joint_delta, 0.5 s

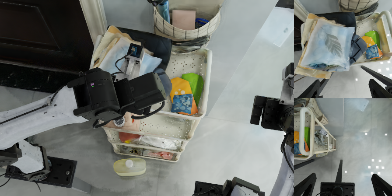R joints -14 62 84 -85 -6 -13, 208 -321 507, 46 1 -89, 1 -100 -1, 94. L joints -65 91 103 -85 -26 -52, 205 33 504, 52 -5 -85, -14 -99 -2, 82. Camera -78 -53 1299, 32 5 -95, 16 -99 0

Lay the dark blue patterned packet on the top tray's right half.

R500500500500500500501 L604391459482544612505
